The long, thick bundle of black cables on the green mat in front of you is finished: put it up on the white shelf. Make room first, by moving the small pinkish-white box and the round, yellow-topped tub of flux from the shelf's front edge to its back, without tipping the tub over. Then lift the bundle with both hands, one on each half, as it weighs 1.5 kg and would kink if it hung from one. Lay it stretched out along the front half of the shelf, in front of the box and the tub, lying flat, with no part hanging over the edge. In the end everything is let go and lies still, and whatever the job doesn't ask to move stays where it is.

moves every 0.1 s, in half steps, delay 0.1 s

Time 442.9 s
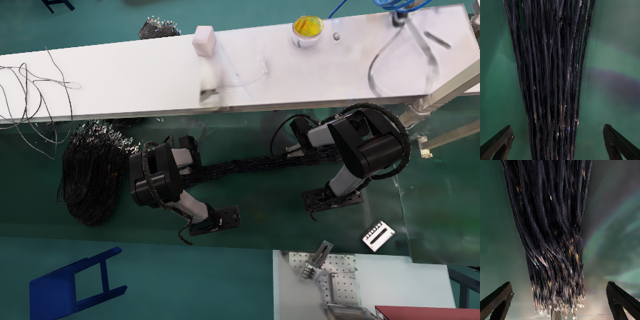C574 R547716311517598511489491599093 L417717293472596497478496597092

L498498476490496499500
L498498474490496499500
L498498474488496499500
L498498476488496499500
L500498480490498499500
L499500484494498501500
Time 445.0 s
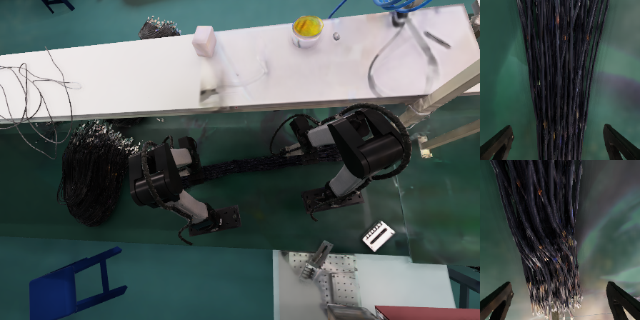C574 R546716312516598513489488599093 L417717290471596493475500597092

R508524477494496497500 L494518501
R508526475492496497500 L494518501
R508528479494496497500 L492520503
R506526482494496497500 L494518503
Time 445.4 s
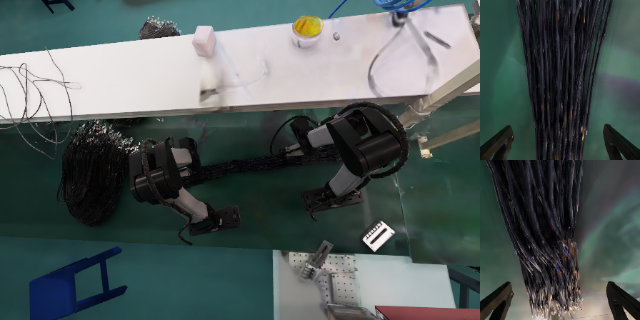C574 R546717312515598514489488599093 L416719290472596492475500597092

R506526482494496497500 L492520501
R506528482494496497500 L492520503
R506526482494496497500 L492520503
R506528482494496497500 L494520501
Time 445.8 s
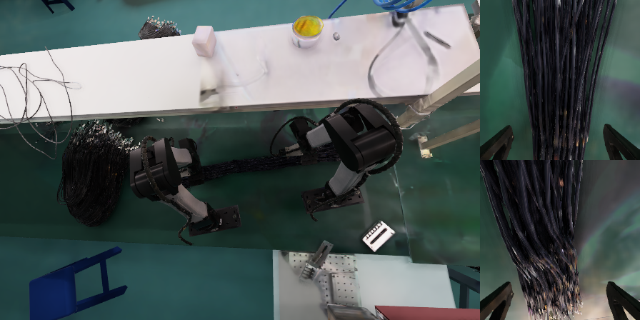C574 R546719313515598514489487599093 L415722290472596492474500597092

R506528480494496497500 L494520503
R508528481492496497500 L494518501
R508528479492496497500 L492520501
R508530479492496497500 L492520501
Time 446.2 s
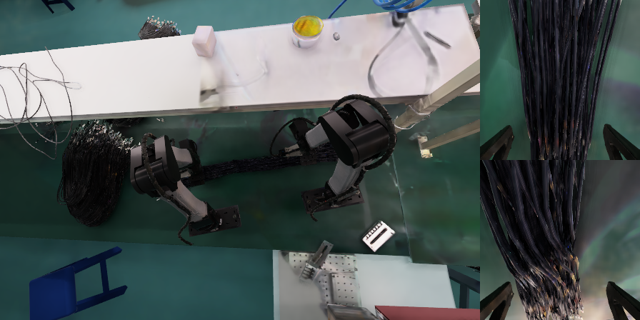C574 R546722313515598515489487599093 L415724289472596492474500597092

R508528479492496497500 L494520501
R510528479492496497500 L494520501
R510528479492496497500 L494520501
R510526479492496495500 L494518499
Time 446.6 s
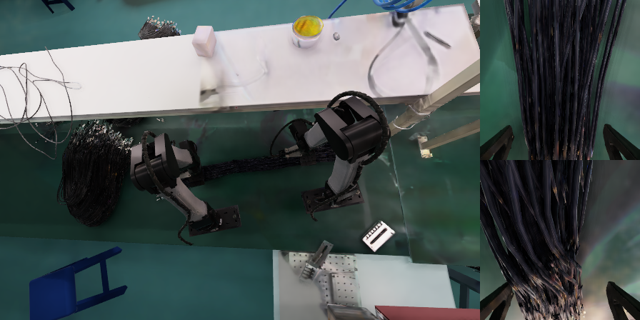C574 R546724313515598514489487599093 L414726289471596492474500597092

R508528477492496495500 L492520499
R508528479492496497500 L492520499
R508526481494496497500 L494520499
R508526483494496497500 L494520501
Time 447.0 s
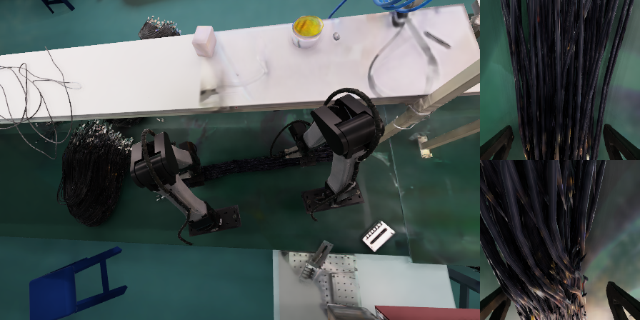C574 R546727312516598513489488599093 L413729289471596492474500597092

R508526483494496497500 L494522501
R508526483494496497500 L494520501
R507526485494496497500 L492520503
R505526486494496497500 L492520505
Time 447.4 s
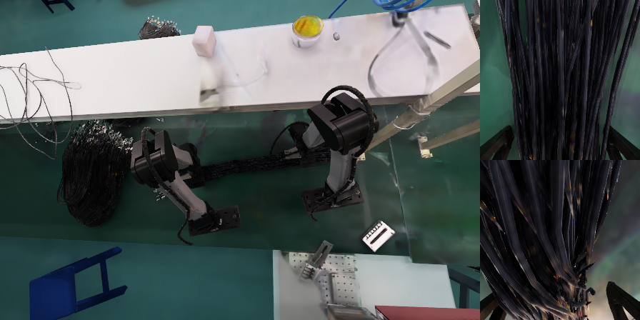C574 R546730312516598513489488599093 L413731288472595492474501597092

R505524486494496497500 L492520505
R505524488494496497500 L492520505
R505524490 L491520509
R505524490 L491518511
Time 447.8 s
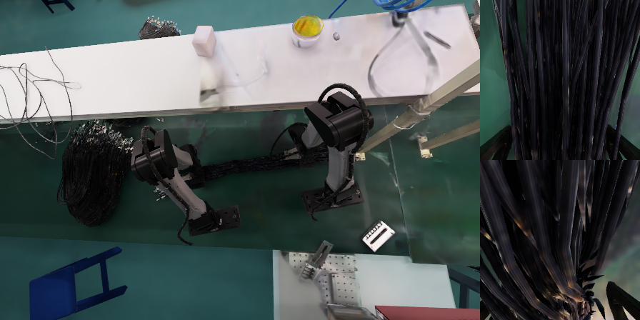C574 R546732312516598513489489599093 L412734287472596491474501597092

R505526488 L489520511
R505526488 L489520509
R500500500500500500500 L500500500500500500500
R500500500 L500500500500500500500
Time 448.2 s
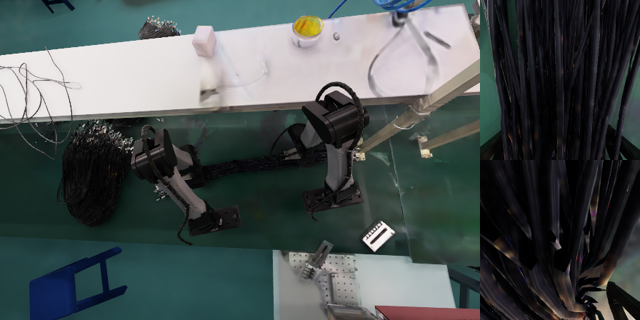C574 R546733312516598512489489599093 L412735288471595492474501597092

hold
hold
hold
hold
R500500500500500500482 L500498502500500500482
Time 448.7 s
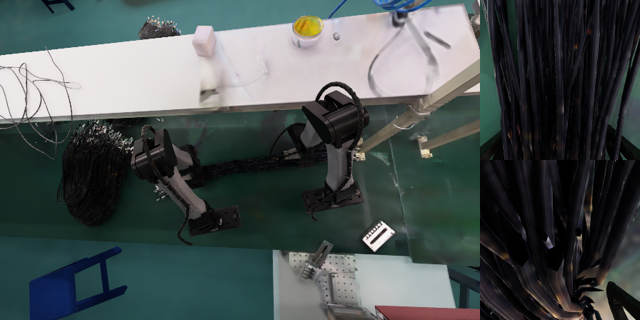C574 R546733313516598513489489599093 L412735288471595492475501597092

R500498500500500500482 L500496502500500500482
R500496502502498500460 L500496502500500500460
R499496512506498501460 L502496496498500500460
R499496512506498501460 L502496496498500500460
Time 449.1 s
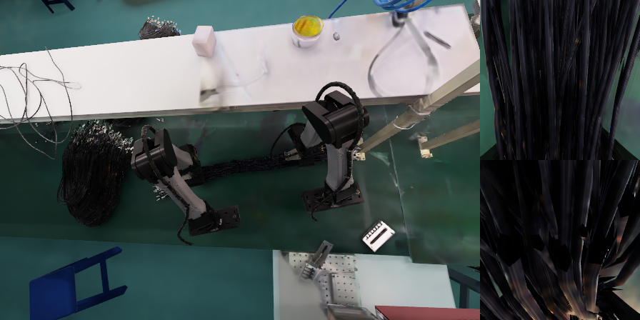C574 R546733311516598509489493599072 L411735289471595493475500597075

R499496512506498501460 L502496496498500498460
R497496512506498501460 L502496496498500500460
R497496512506498501490 L502496496
R495482510506498501490 L498482498
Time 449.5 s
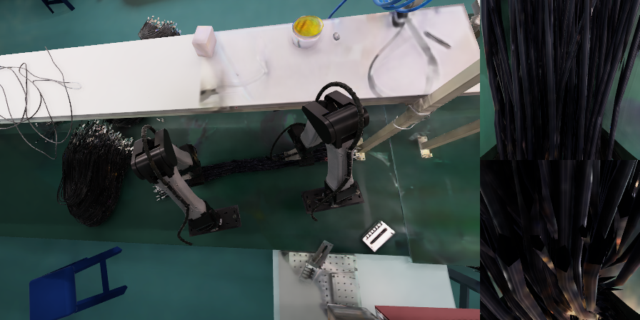C574 R546733311516598510489492599071 L411735289471595493474500597075

R494466505 L494468497
R490440497 L490442499
R489422485 L486422505
R492428473 L483424507
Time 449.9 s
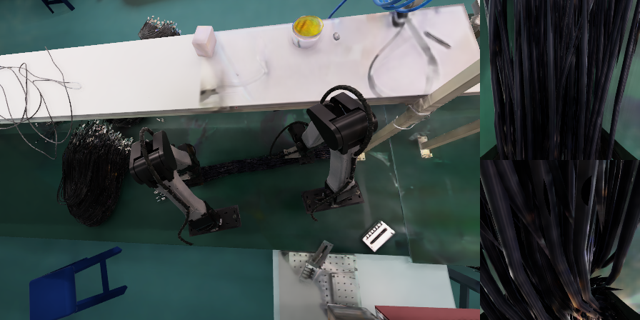C574 R545727314515598515488487598071 L411730287471595490474502596074

R501444462490504495490 L483434509
R514474457487506493490 L485460507
R522494456483508490490 L485476507
R523502464485508491490 L483484513504504504490
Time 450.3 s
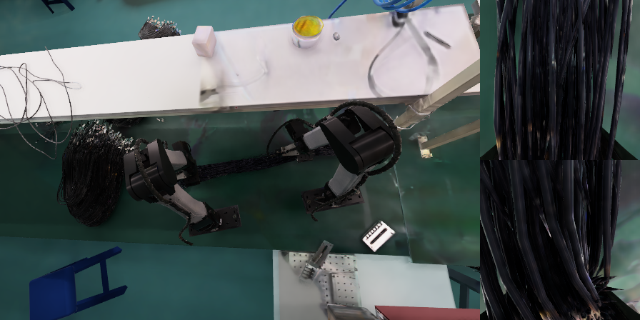C574 R541718314511598519486483597071 L411722286473596490473503596074

R521502470489506491490 L480486518506504505490
R521502472489506491490 L480486520507504507490
R521502472489504491490 L480486520507504507490
R520500474491504491490 L480486520507502507490
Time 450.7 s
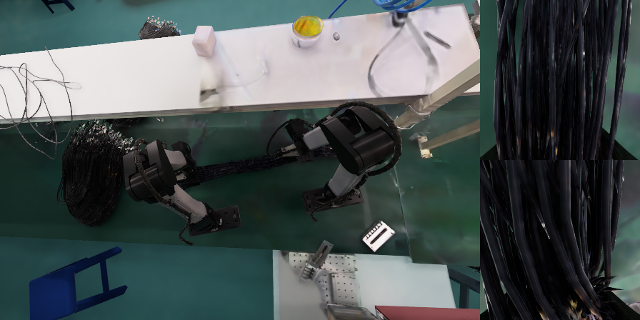C574 R542718313512598517487485598071 L412721286474596489474504596074

R518500479493502491490 L480488520507500507490
R515500485495502492490 L480490520507498509490
R515498491497500492490 L480492518507498509490
R514498495499500492490 L482494519507496509490
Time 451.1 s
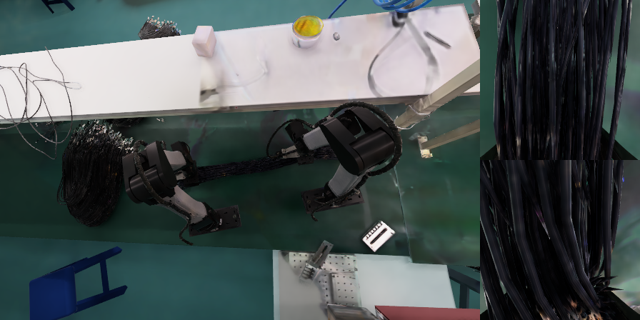C574 R542719310512598514489488599071 L412721285475596489476505597074

R514498497499500492490 L482494519507496509490
R514500497499500494490 L483494517505498508490
R514500497499500494490 L483494515505498508490
R514500497499500494490 L483494515505498508490
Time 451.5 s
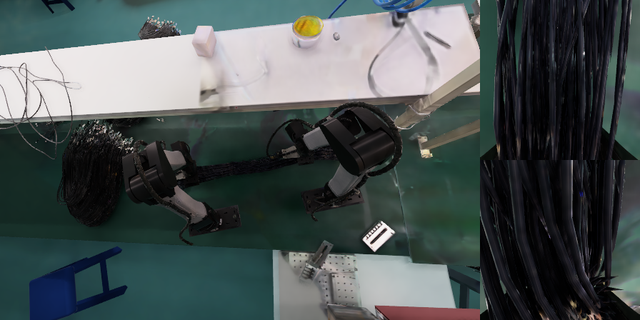C574 R542719310512598513489488599071 L412721286475596490476504597074

R512500497499500494490 L483494513505498508490
R512500497501500494490 L483494513505498508490
R508480499501500492490 L481480516507498509490
R502460498501500490490 L478464520509498511490
R494420497505500488490 L472434524513502511490
R488390503507502487490 L472412524515504511490
R488366503511504485490 L473396516515506509490
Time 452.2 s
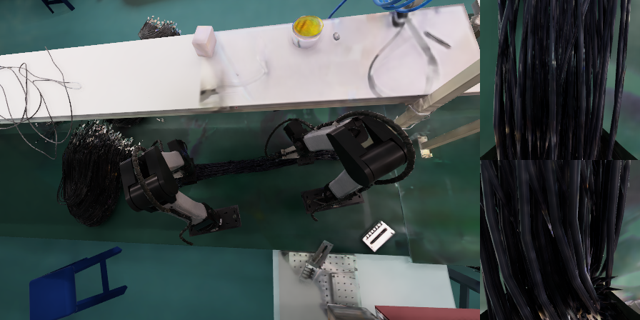C574 R541712309513598514488488598071 L410714288473596495476499597074

R490356497511506485490 L477390512515508509490
R499358486511508487490 L481382512516512505490
R506360480511510489490 L485374515518514504490
R510364481513510493490 L488366521522516502490
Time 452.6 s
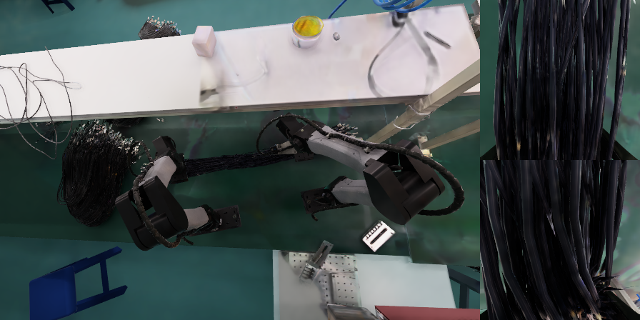C574 R536690309515596523487479597071 L405696290467594505479487597074

R511364487516512495490 L489360529526516502490
R515368491522512496490 L493356536530518503490
R517370493526514496490 L495354538532518503490
R518374496532514497490 L498350542536518503490
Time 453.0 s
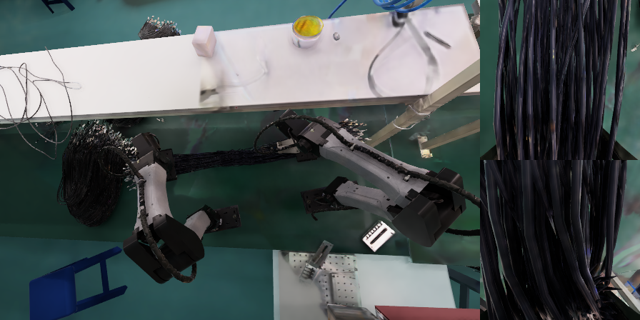C574 R535669305513595530490471595071 L404671291466592519485475596074

R520376500536516497490 L500346546538518503490
R524376506542518500490 L503342552542520506490
R523376510548520500490 L505338557546520506490
R527374516554520503490 L509334561551518508490
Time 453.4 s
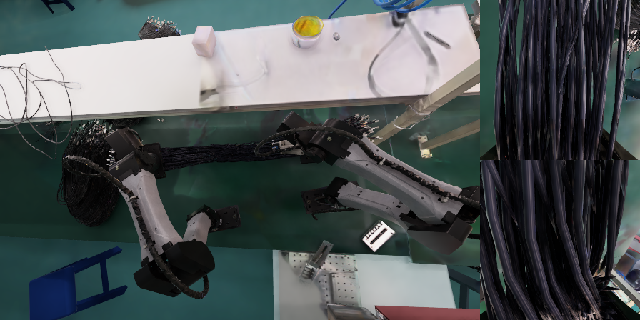C574 R536655302512591541494460591071 L404653292466589530490465593074

R528372521558522503490 L509330563553518509490
R530370527562524505490 L512330569555518511490
R523400530550522504490 L506372565545516508490
R525398532554524505490 L510372569547516508490
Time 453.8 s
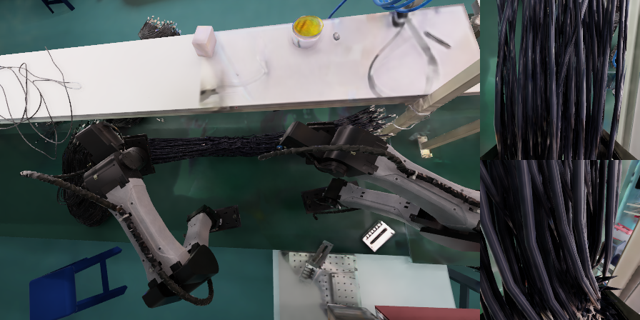C574 R538639301511580559501441580071 L407630294465582546496450586074

R533394537558526505490 L514370571547516508490
R539374541566528504490 L517348580553514511490
R531392541556524505490 L509370581549512512490
R532382545560524503490 L510376589549514510490
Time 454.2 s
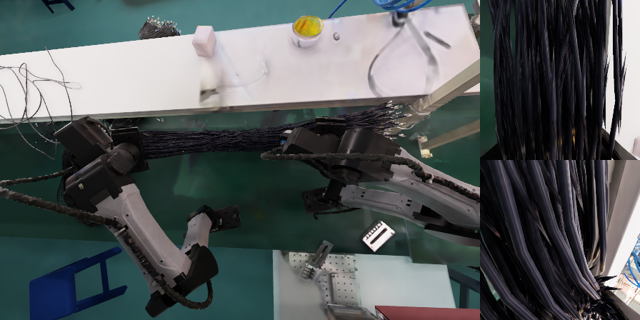C574 R541631303515571569507430571071 L410619295465577553499443582074

R532374547562524503490 L514380596547514508490
R535354557566528498490 L517372610549512508490
R528374551556524497490 L509384601547510508490
R529368555559530493490 L507384603547506510490
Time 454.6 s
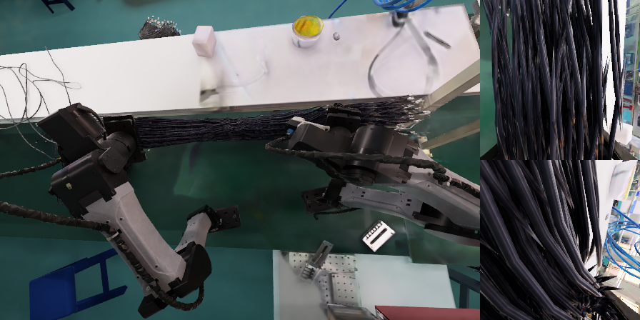C574 R545619307521558579513418556071 L414609301467572561502436577074

R513370553549524490490 L491396604543504510490
R501360558547522490490 L478394613543504510490
R493354558545518490490 L468394616543504510490
R496382546539514491490 L471404600541504510490
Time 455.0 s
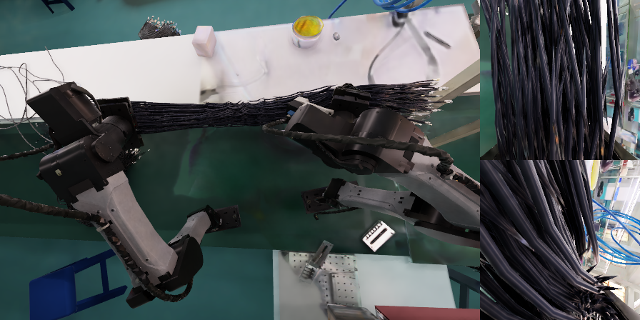C574 R546607313530548583513412546071 L415602309468569565503432573074

R494386550531510491490 L471406608541506510490
R489386555525508488490 L468408618541506510490
R484378565521508486490 L462404633543508510490
R490402549521508490490 L468414618541508510490
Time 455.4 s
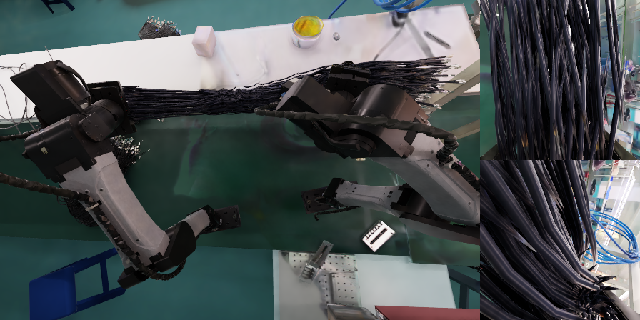C574 R543597319533544584508410543071 L411598317468568566503431572074

R491422557513502493490 L470418620541508510490
R490434565503494494490 L469414626543508512490
R493438558506496499490 L472412612543508512490
R489440559504494496490 L468416614543506512490
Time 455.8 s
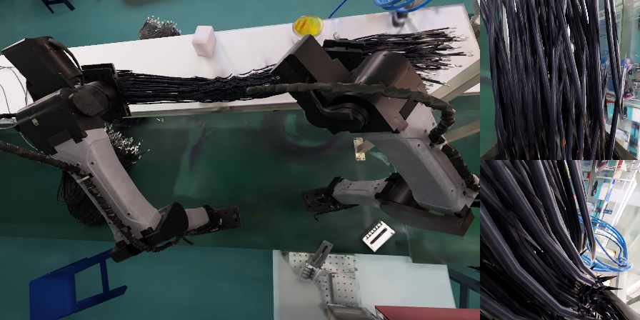C574 R540591327534546582503412548071 L409596327470567568503429571074

R490448569498486496490 L470418618543504514490
R492448590492482495490 L470410634545506514490
R498454572500484496490 L476416618543506514490
R497454556506486497490 L477424600541504512490
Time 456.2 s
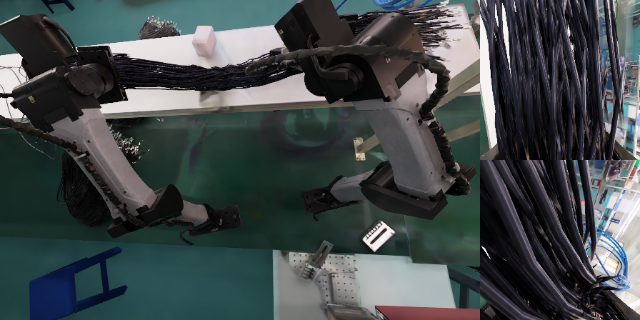C574 R538590336531555578497419558071 L407593337471564571506427568074

R499478540504490502490 L479462580527500510490
R500498544499496506490 L483486579519500512490
R502516548495500508490 L485506581513500511490
R499534540489502509490 L478524574505498510490
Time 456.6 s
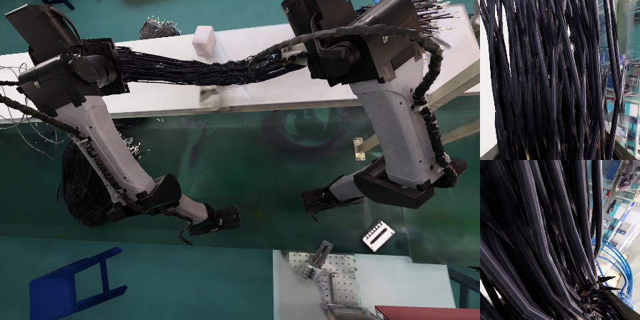C574 R538594340528562573492426566071 L407596342472566570506429570074

R495550534487502511490 L472540566497496508490
R496552528487504511490 L469540560497496508490
R496552524487506515490 L469544552493496507490
R496540522490506517490 L472538546495496506490
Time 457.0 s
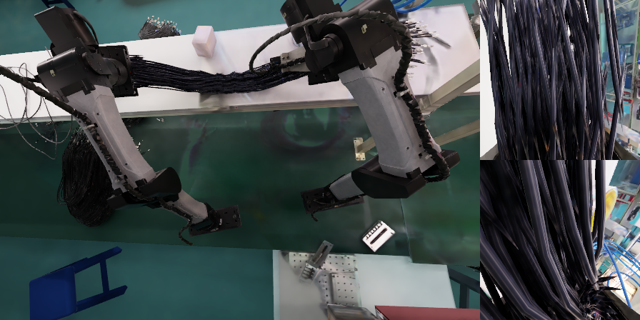C574 R538606341527574561493438578071 L407607344473576560505439579074

R498526522497506516490 L474526546501498506490
R494526520497504514490 L476528542500500504490
R490522517499502514490 L475536538496498504490
R486520517499502514490 L475546534492498501490
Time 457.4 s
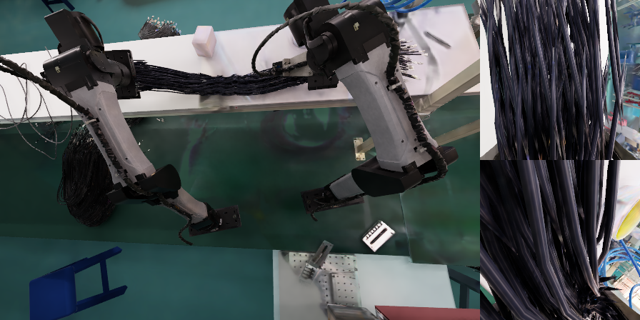C574 R540614340526581552498446584071 L406610344473579555505444582074

R484518517499500516490 L475548532490498501490
R483508517503500516490 L477540532
R483508517503500516490 L479538532496500500490
R483508515503500516490 L479536530496500500490
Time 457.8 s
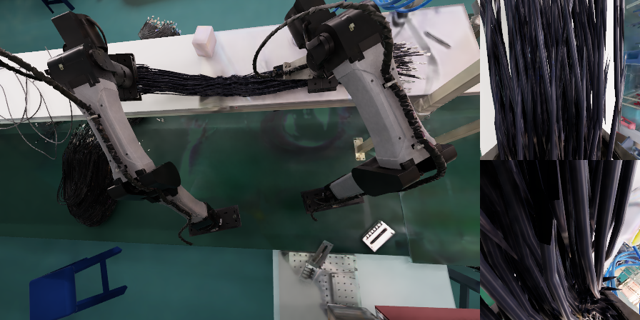C574 R540617339526584548499451587071 L405614343473582551504448586074

R483510515501500516490 L479538530496500498490
R481510512501500516490 L479544528494498497490
R481512510499500516490 L478548526492498497490
R481512510501500516490 L478544526492498497490
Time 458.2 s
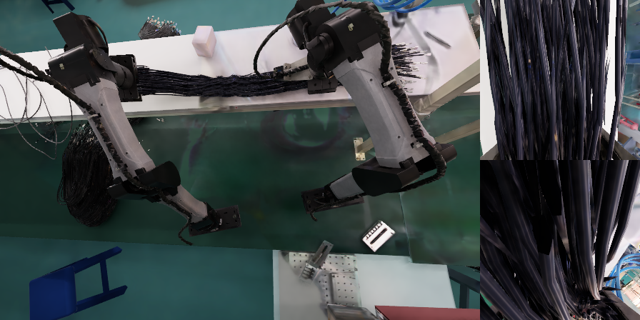C574 R540619339525585546500453588071 L405615343473583549504450586074

R481508510501500514490 L480542526494498497490
R481506512503498514490 L480540526
R481504512503498512490 L481532529
R481504512503498512490 L481532529
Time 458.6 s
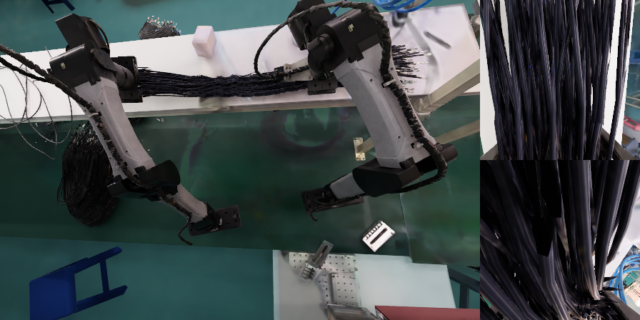C574 R540620339525586545501453588071 L405617343473584548504452587074

R481502512503498512490 L481532529
R481502512503498512490 L482528527
R481500512503498510490 L484522525
R483498513503498508490 L486508521
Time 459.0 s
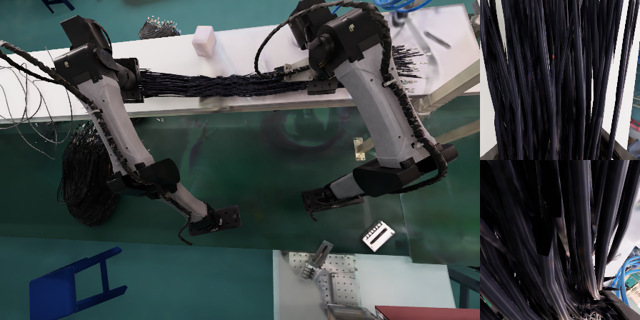C574 R540621338523587544502454589071 L404620344474586545503454589074

R485496513505498508490 L488498517506500503490
R485496513505498506490 L491494515506500503490
R489496513506500505490 L493492513506500503490
R491496511 L497490512506500503490
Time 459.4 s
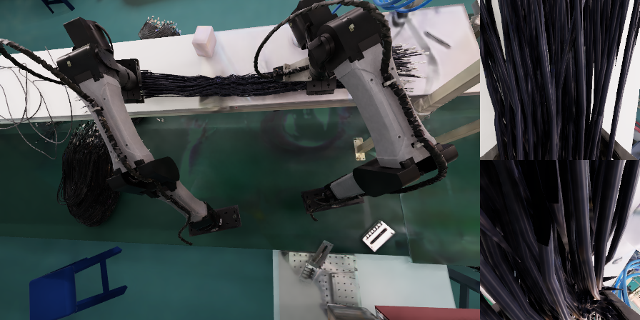C574 R539621338521587544503454589071 L403622345474586544503455589074

R495496512 L499488508506500503490
R497496512 L499488508506500503490
R499496510 L501488508506500503490
R499496508 L501488506
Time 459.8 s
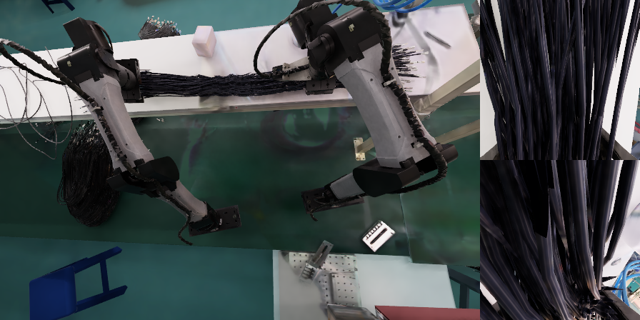C574 R539621339520587545503454589071 L402622345474586544503455589074

R499496508 L501490506
R501496506 L504490504
R502496504 L504490502
R502496502 L504492502
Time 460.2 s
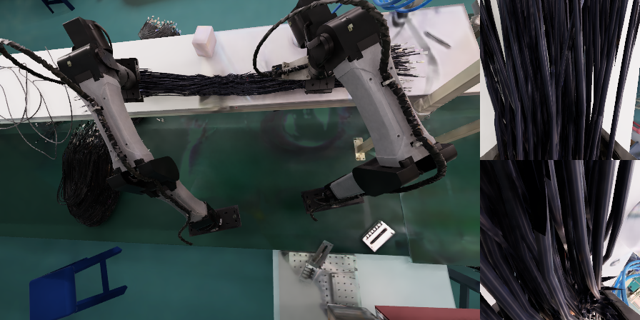C574 R538621340519587545504453588071 L402622346473585545503454589074

R504494502 L504492500
R504494502 L504492500
R504494502 L504492500
R504494500 L504494500
R504496500 L504494500
R504496498 L506496501
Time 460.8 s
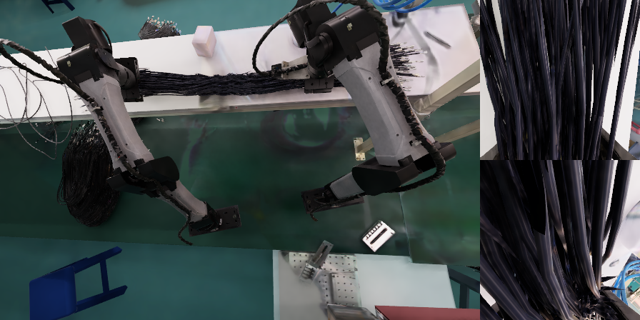C574 R538621340519587545504453588071 L401621346473585546503453588074

R504496498 L506496501
R504496498 L506496501
R506496499 L506498501
R504492498500498498524 L504492498500500498520
R504486498500494498524 L504488498500498498520
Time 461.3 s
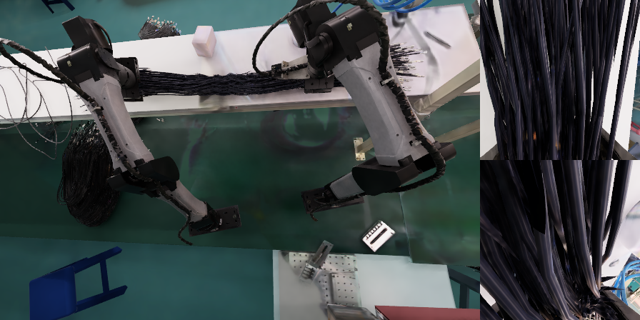C574 R538621340519587545504453588071 L401621346472584546503453588075

R504488498500494498521 L504492498500498498518
R497512486490492499500 L511528489487500491500
R496510480492492499500 L522552480481504484500
R496496476498492500500 L524542474485506483500
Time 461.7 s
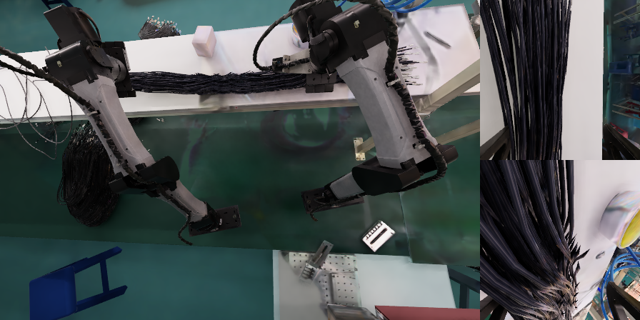C574 R539616342520584551504447585093 L399611348465576555503443582093

R497470462512494499500 L526516460500508482500
R498446450526494498500 L525490448514510483500
R498436434534496499500 L526472432524510482500
R498446426534498499500 L530466428530512480500
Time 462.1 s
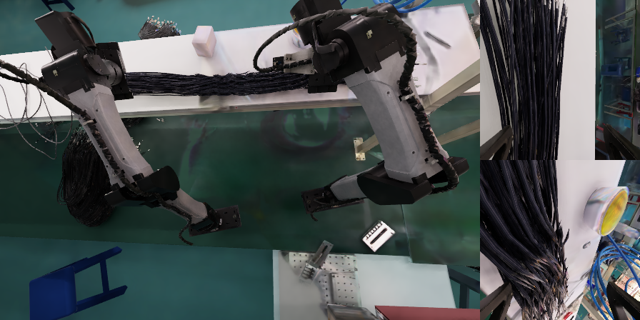C574 R539604337519572567503431573093 L397603343462567564503432573093

R497474423526498496500 L532484431530516479500
R494492427523500494500 L534508437526518478500
R497512448513500493500 L534538459512520477500
R499524466505502494500 L536552483502522476500
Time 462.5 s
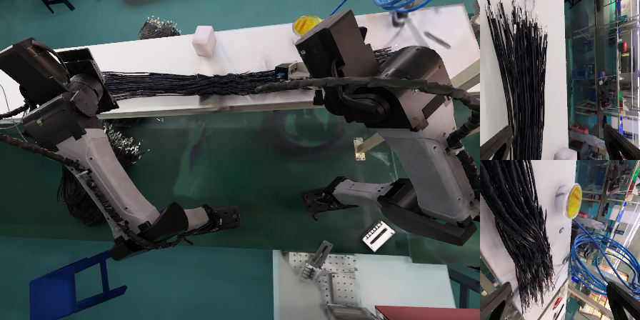C574 R538594327518556581502417556093 L397591331460550577504417555093

R500532480497502494500 L534564499494522477500
R494536481493498493500 L532580499486520475500
R489540485489496493500 L530586497480518474500
R491544487487494493500 L532582497480518476500
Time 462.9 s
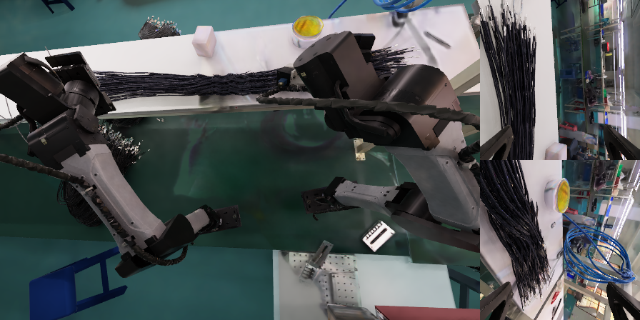C574 R539591324520548585505413548093 L397587329461541583505412547093

R491548489483494492500 L532582497478518476500
R489550491481492492500 L532588499476518476500
R487550491481492492500 L530590499474516476500
R487550493481492492500 L530592499474516476500
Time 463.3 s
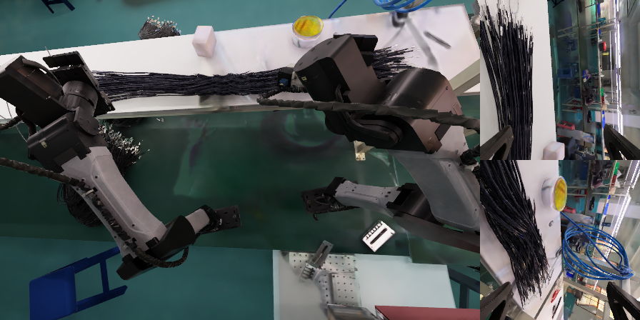C574 R540591323521547586505412547093 L397586329462539584506411545093

R487544493481492492500 L528584498474514478500
R491532491484492495500 L525566494478512480500
R493522493488494497500 L519548494483508486500
R492516497492496497500 L512538495485506489500
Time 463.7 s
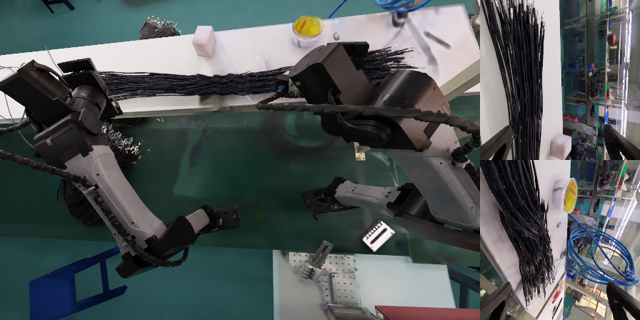C574 R539595323521551584502414552093 L400593329469546583503413549093

R496508500 L506532497489502493500
R498504500 L502522498492502497500
L498510498
hold
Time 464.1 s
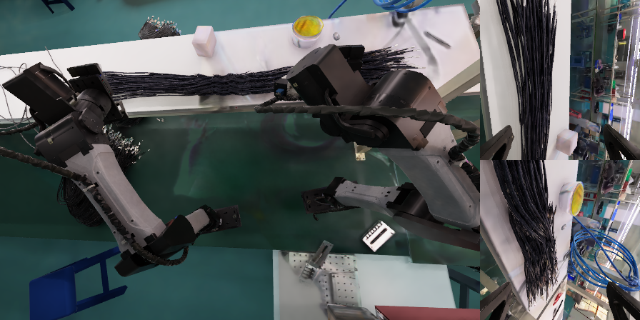C574 R538597322520553582500416554093 L401597328473552581500416554093

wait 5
L498496502
L498496502
L498496502
L498496502
L498496502
L500496502
L500496500
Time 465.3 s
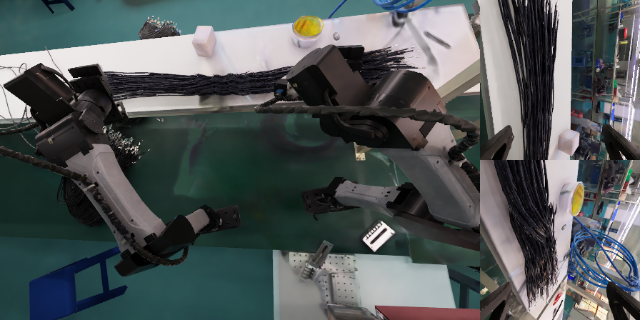C574 R538597322520553582500416554093 L401598328473552581501416554093

hold
hold
hold
hold
